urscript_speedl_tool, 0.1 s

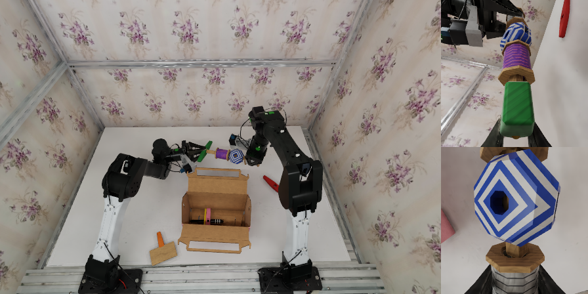R 137 729 548, -12 99 8, 35 -3 94, 41. L -69 760 619, 99 -6 15, 9 98 -18, 26. Camera 885, 1 76 65, 100 -1 0

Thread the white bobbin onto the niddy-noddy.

speedl(in_tool([0.031, 0.001, 0.010, 0.00, -0.04, -0.01]), a=5) # right
rq_move(255) # right
speedl(in_tool([-0.005, 0.017, 0.013, -0.02, -0.11, -0.07]), a=5) # left
rq_move(255) # left
